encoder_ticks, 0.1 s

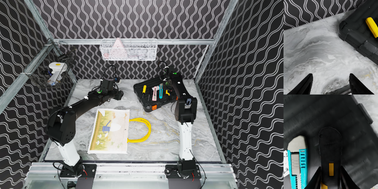R joints 5 138 130 -58 6 11, 568 -274 98, 42 -6 -91, -14 -99 0, 30. L joints -22 106 79 -14 0 0, 481 107 152, 69 -28 -67, -38 -92 0, 59. Camera -120 -68 882, 62 1 -78, 1 -100 0
2101,3618,3532,1393,2115,2177,30,1800,3259,2943,1886,2053,2046,59

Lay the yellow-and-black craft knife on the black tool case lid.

2101,3624,3532,1402,2109,2180,0,1800,3259,2943,1886,2053,2046,60
